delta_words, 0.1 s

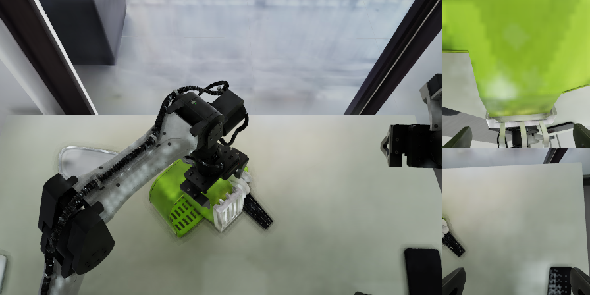R 357 527 286, 1 88 48, 100 0 -2, 94. L 21 700 268, 26 94 -21, 69 -3 73, 93. Camera 848, 3 88 47, 100 -3 0

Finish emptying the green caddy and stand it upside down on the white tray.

L left 6 down 1 near 6 tipnear 1 tipleft 1 open 1
